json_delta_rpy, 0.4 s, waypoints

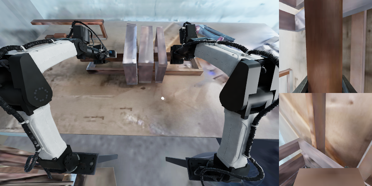R 585 -177 112, 63 16 -76, -77 -3 -64, 53. L 562 229 122, 58 -40 -71, -78 -2 -62, 46. Camera 50 3 550, 51 3 -86, 4 -100 -1

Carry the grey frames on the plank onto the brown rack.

{"right": {"position": {"x": -4.7, "y": 0.7, "z": -12.5}, "rotation": {"roll": 1.5, "pitch": 2.6, "yaw": 0.0}, "grip": 0.12}, "left": {"position": {"x": 0.7, "y": -2.7, "z": -2.5}, "rotation": {"roll": 0.1, "pitch": 0.2, "yaw": -0.8}, "grip": 0.00}}
